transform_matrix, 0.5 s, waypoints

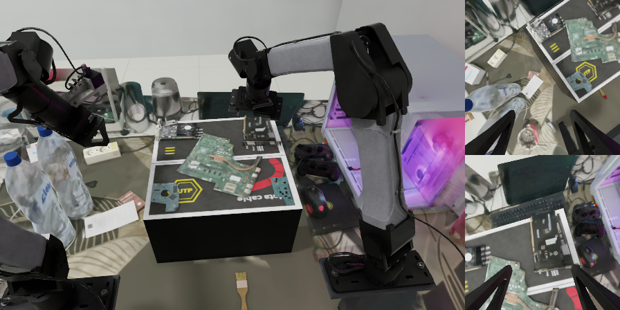R 452 -123 305, 50 -6 -86, -25 -97 -7, 91. L 292 274 386, 38 -26 -89, -57 -82 0, 86. Camera -266 8 820, 73 -7 -68, -9 -100 0
right matrix: 0.828 -0.248 0.503 0.452 -0.251 -0.966 -0.063 -0.123 0.501 -0.074 -0.862 0.305; gripper: 0.091
left matrix: 0.729 -0.568 0.382 0.292 -0.505 -0.823 -0.261 0.274 0.463 -0.003 -0.887 0.386; gripper: 0.086

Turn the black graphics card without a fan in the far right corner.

right matrix: 0.829 -0.129 0.544 0.521 -0.112 -0.992 -0.064 -0.140 0.547 -0.007 -0.837 0.277; gripper: 0.092
left matrix: 0.729 -0.571 0.378 0.292 -0.505 -0.821 -0.266 0.274 0.462 0.004 -0.887 0.386
